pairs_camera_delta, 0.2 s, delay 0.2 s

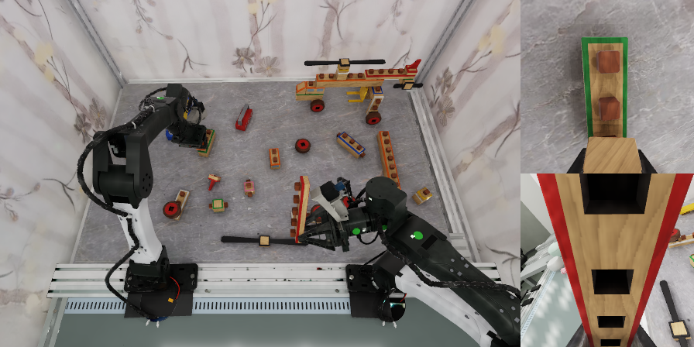R 94 130 660, -97 22 13, -2 -56 83, 31. L -197 -95 987, 28 30 91, 94 12 -32, 31. Camera 879, -2 -47 -88

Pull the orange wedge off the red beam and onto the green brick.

R: position x=+0 y=+0 z=+0 grip=-31 | L: position x=+0 y=+9 z=+5 rotation rx=-9.6 ry=-12.3 rz=+6.1 grip=-31
